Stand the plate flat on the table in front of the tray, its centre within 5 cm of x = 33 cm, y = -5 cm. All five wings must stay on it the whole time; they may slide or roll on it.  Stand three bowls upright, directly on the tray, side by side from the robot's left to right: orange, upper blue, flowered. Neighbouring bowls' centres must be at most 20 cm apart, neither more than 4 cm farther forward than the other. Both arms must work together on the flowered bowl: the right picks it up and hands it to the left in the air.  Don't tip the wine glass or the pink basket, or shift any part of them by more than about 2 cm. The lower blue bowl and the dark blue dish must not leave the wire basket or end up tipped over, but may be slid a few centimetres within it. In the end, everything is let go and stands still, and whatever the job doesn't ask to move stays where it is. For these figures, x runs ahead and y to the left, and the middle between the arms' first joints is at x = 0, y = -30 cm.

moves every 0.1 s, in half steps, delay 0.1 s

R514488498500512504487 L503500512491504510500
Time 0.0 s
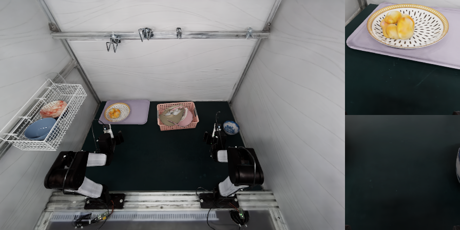C550 R570706379514549586599502483090 L400701378478539589597501523089

R529478496498524512487 L508500523484508520500
R542466497499536518480 L509496537477514532491
R551448502504544520487 L512492547473516540491
R556448504505550522485 L513500546469518544490
R558460497503554523491 L514508542465518545494
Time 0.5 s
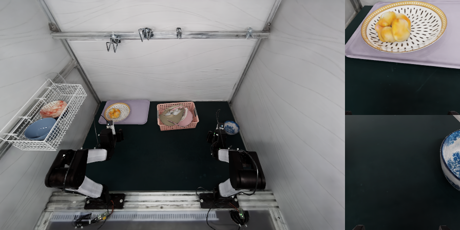C550 R574703379522552583595508470063 L401700383478544587597515517080

R555472492499556524489 L510512539461518547492
R556476489499556524494 L509510537461518547495
R554474490501558523493 L508508538462518549492
R554474490503558523495 L509510535462518549494
R553478491501558523494 L507510536462518549492
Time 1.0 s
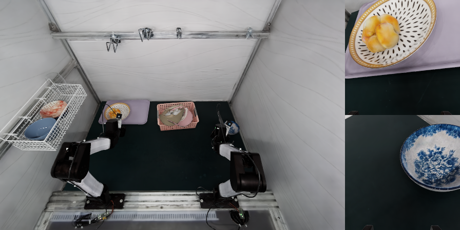C550 R581700379538557573580519443049 L404700392475555580591541499067

R554484488501558523500 L507508536462518549495
R553492486499558524494 L507506536462518549492
R549498483497558523500 L507504536462518549494
R549500481495558524494 L506504534462518549492
R547496482496556521500 L505506533461516547495
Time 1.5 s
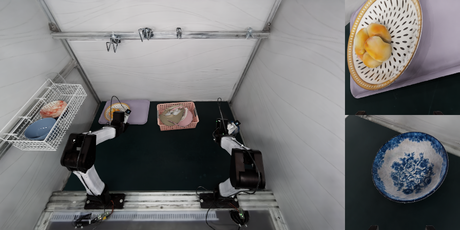C550 R589697379549564559555530422040 L406700401469563571576562478055

R537498480496544515500 L502506519472512536500
R532500478497538512500 L500506515473510533495
R528500479496534511500 L499504513476510530494
R529496486497532508500 L502500521478510529500
R526492489498526505500 L503498518482508525500
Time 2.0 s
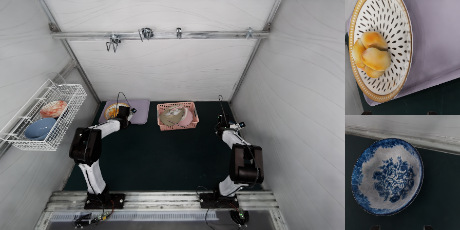C550 R594697378554571546533533411037 L407700407461567563560570462046

R519494490499518503500 L504500514483508522500
R518494490497514499500 L502500514483506522500
R515494494498510496500 L503500516483506522500
R514492496498508496500 L503500518485506522500
R514490496498508496500 L501500513488506518500
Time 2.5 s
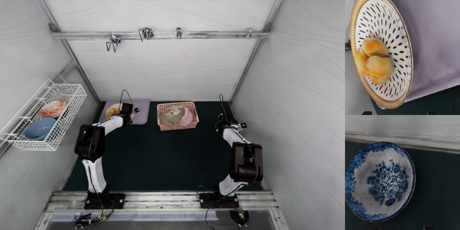C550 R595697377554573542526533409037 L408700410457568559550573452046

R512490497498508496500 L499500507492504512500
R513490499500508496500 L497498503495502509500
R513488499500506496500 L500496504496500506500
R513488499500506496500 L500496504
R513488499500506496500 L501496506
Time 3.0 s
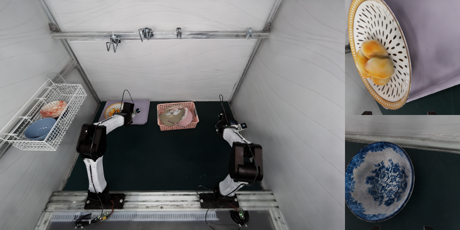C550 R595697377554573542525533409037 L408701410455569557545573448046

R513490499500506496500 L501498506
R513490499500506496500 L501498506
R513488499500506496500 L501496508
R513488499500506496500 L501496508
R513488499500506496500 L501498508
R513488499500506496500 L501498508
R513490499500506496500 L501498506
R513490499500506496500 L501498506
R510494498 L501496506
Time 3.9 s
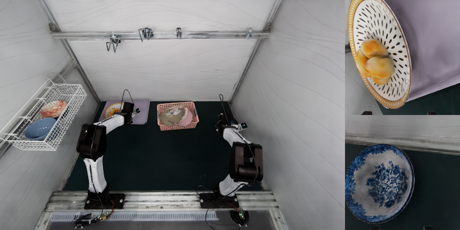C550 R596697377555572541524533409037 L408701410455569557545573448046

R507496497 L501498506
R506496498 L501498506
R506496499 L501498506
R504496500 L501498506
R504496500 L501498506
R504498500 L501498506
R504498498 L502498504
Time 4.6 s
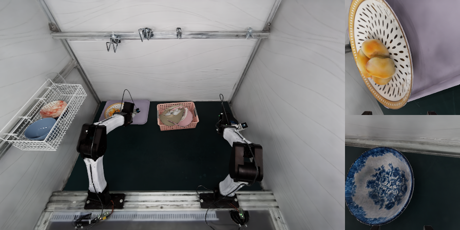C550 R596696377556572541524533409037 L408700411454568557544573448046

R504498498
R504498498
R504498498
R504498498
R504498500
hold
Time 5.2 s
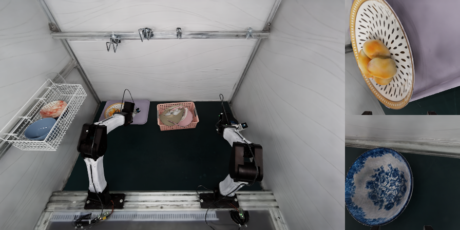C550 R596696377557572540524533409037 L408700411453568557544573448046

hold
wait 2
R516516502500510500500 L494514511502500499495
R530532504500518500500 L489530520502500499495
R541544509500518500500 L483538527502500499495
R540542511503516501500 L484534529
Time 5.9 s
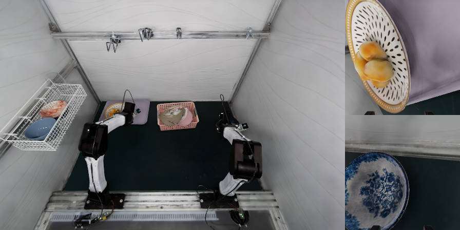C550 R599700377559573536519531407037 L409703412453569556543573446041

R530526515506510499500 L481520528506500498500
R525514522508506499500 L480508530509500496500
R519508524510502498500 L482506529509500496500
R518508521508500499500 L486508528509500496500
R513506514506498498500 L488506523507500495500
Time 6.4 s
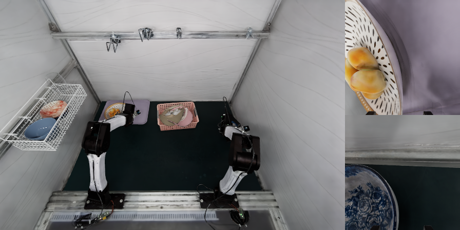C550 R605706378561573531512531406037 L406709415452568555542573446039

R508506514 L489506520507500495495
R506508515 L488504518507500495495
R508512514 L486506519507500495500
R510514513 L486510519505500496500
R508510514 L488508518505500496500
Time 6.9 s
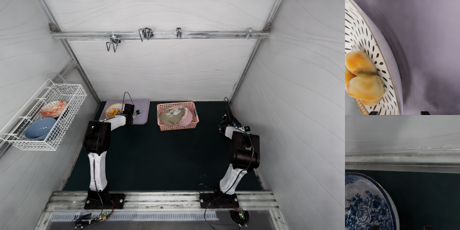C550 R608708379562572531511532406037 L405711417452568556542573446035

R504504514 L489504515505500496500
R499500513503494501500 L492498512507500495500
R497500512 L492496512507500495500
R496500511 L494496511507500495500
R495502509 L493496509507500495500
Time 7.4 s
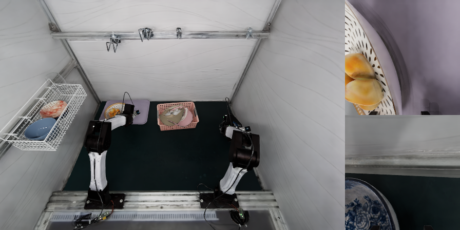C550 R609709380562572532511532406037 L405712418452568556542573446035

R495502509 L493496509505500496500
R495502509 L493498509505500496500
R497502508 L493498509505500496500
R497502508 L492498508505500496500
R495502509 L492498508505500496500
R495502509 L493498509505500496500
R495502509 L493498509505500496500
R495502509 L492498508505500496500
R493502509 L492498508505500496500
R493502509 L492498508505500496500
R495502509 L492498508505500496500
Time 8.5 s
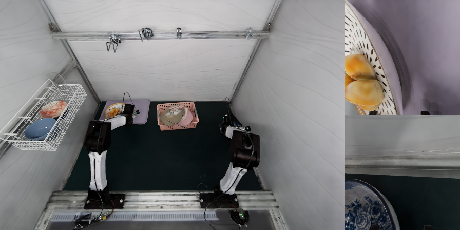C550 R609709380562572532511532406037 L405712418452568556542573446035

R494502507 L492498508505500496500
R494502507 L494498507505500496500
R494502507 L495500504
R496502506
R494502507
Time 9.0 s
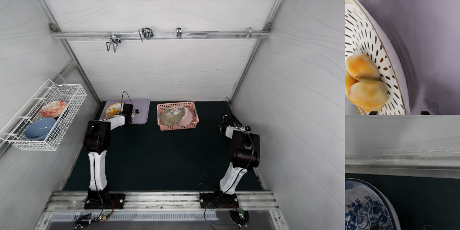C550 R609709380562572532512532406037 L403712419453567557543574448035

R494502507 L501502497
R496502506 L501504497
R496502506 L500504496
R494502507 L500502496
R496502506 L500504496498500501465
R496502506 L500504496498500501465
R496502506 L500504496498498501486
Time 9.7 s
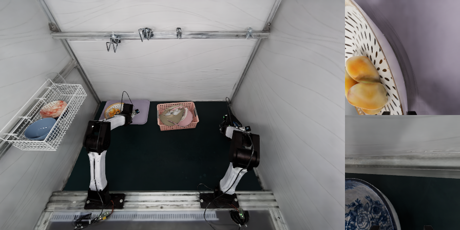C550 R609709380562572532512532406037 L404712419455568557543573447009

R496502506 L495496498
R496502506 L496494500
R496502506 L496494500
R497502503 L497474503509494501497
L496454506514492503497
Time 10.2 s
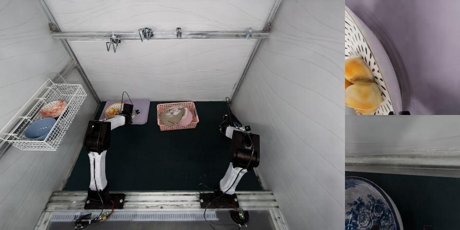C550 R609709381561572533513533406037 L404713419455569557542573446004

L498424510521490504497
L497392514528490505497
L501364502532490504497
L500336489535492505497
L499340492536492504497
L499348507539492505497
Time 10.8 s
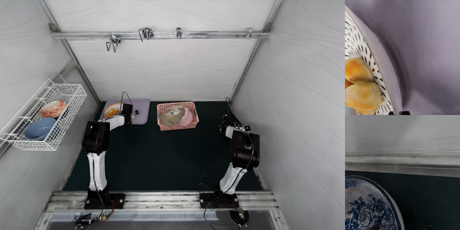C550 R608709381561572534513533406037 L404710416455569556542572445004

L506370493538498503497
L512394462535504505497
L516400450531508506497
L522394454535512505497
L527386467542516502497
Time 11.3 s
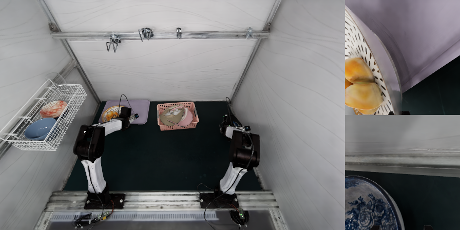C550 R608709381561572534513533406037 L406707404457571556539571441004

L526384474546516500497
L527388471543516499497
L528394469543516499497
L527400471541516500497
L529406466540516498497
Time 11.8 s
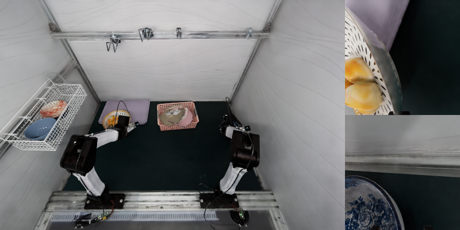C550 R608709381561572534513533406037 L410705388466570562532571437004

L529410466540518498497
L527412471540516498497
L528414469538516497497
L530414468538518497497
L529418470540516496497
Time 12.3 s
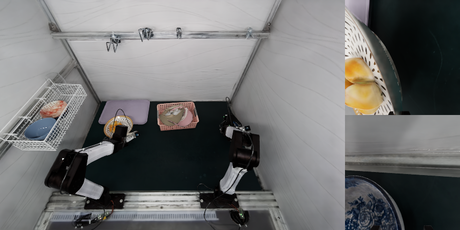C550 R608709381561572534513533406037 L414705373475571566524571434004

L531422465537516495497
L532428462535518496497
L529432466533516495497
L528440458531516496497
L527448451526516495497
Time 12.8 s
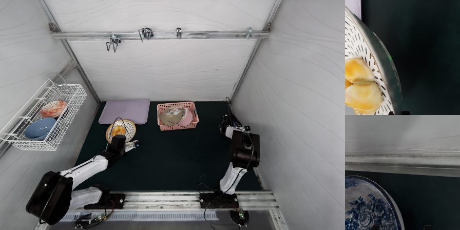C550 R608709381561572534513533406037 L419703359486568572515574434004

L524454455524514496497
L518472462520512496497
L513490470520508496497
L510506483518504497497
L507510495516500497497
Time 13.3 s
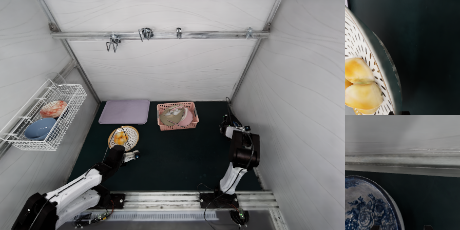C550 R608709381561572534513533406037 L423706346494568573507573432004

L506500513519496494497
L508484525525494492497
L509482527524494490497
L508480523520494491497
L507484517516496491497
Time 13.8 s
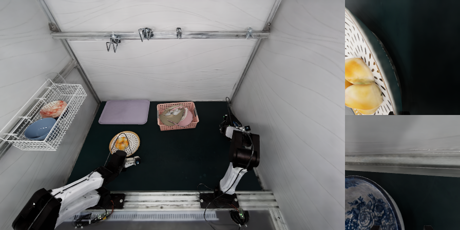C550 R608709381561572534513533406037 L423714343494570571504571430004

L505486511510496493497
L503490507508496494497
L502496506505498496497
L503500501502498495497
L503506497500498496497
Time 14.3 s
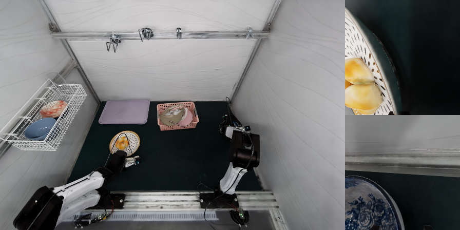C550 R608709381561572534513533406037 L423714343494570572504572431004

L505504496
L503504497
L502504495500498496521
L502502495500498496521
L502502495500500496516
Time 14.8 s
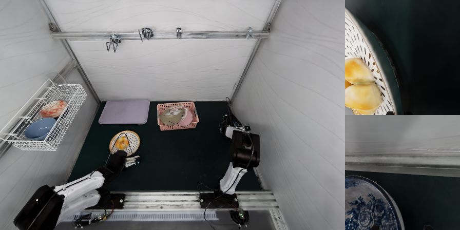C550 R608709381561572534513533406037 L423714344494570572504572431015

L502502495
L502502495
L502502495
L502502495
L502502495
L502502495
L502502495
L502502495
L502502495
L500502496
hold
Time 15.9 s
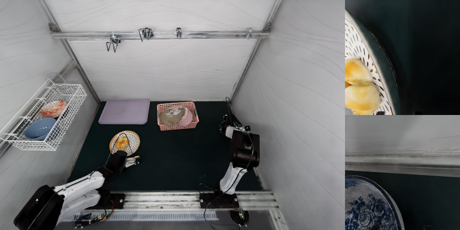C550 R608709381561572534513533406037 L423714343494570572505572430023

hold
hold
hold
R500500500500500500463 L502484484
R500500500500500500463 L502468469
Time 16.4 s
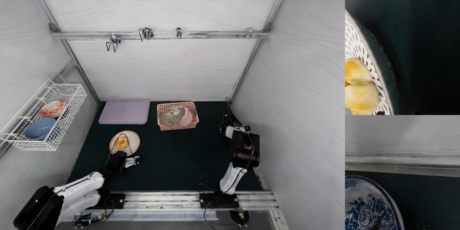C550 R608709381561572534513533406027 L423714343495569572506572431023

R501476497500496500484 L506448458496494495500
R501452491497490499494 L505440455491488493500
R500424489497484499494 L502446473485480489500
R501396487499480498494 L496460486482476488500
R505372496507478497494 L496474495479474487500
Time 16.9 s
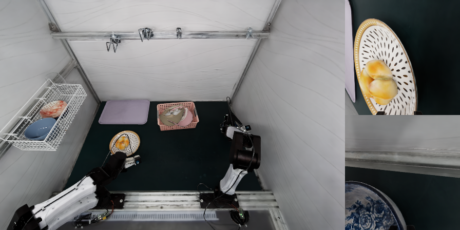C550 R608707379558574533517529406007 L428702339502567574514573433023

R506384508514484496494 L496486495485480491500
R499382509515482496494 L503478501487480486500
R489380505514478496494 L506472504488480483500
R485368496514474496494 L514458512490480476500
R492380501517480495494 L509466511492484482500
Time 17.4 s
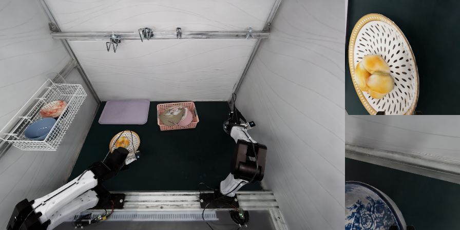C550 R606695375553576538529526408007 L429698339500573568529565430023

R482384494519480494494 L508470508490484482500
R470394485515476496494 L511470506490482481500
R456394473514472498494 L515462511489480479500
R466408482514478498494 L510468509493484483500
R457420477514478498494 L509470507490484482500
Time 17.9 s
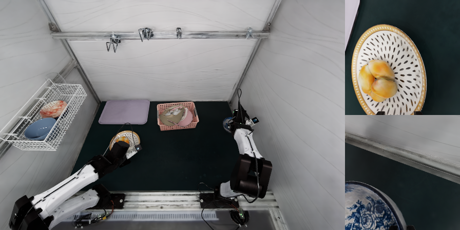C550 R602680370547575547541529413007 L433692342503575566545558432023

R446434471512476497494 L509470507488482481500
R431432462512472497494 L514462512489480479500
R446438471513478499494 L510468509491484484500
R443440474513476499494 L509470507490484482500
R435446476511474500494 L509470507488482481500
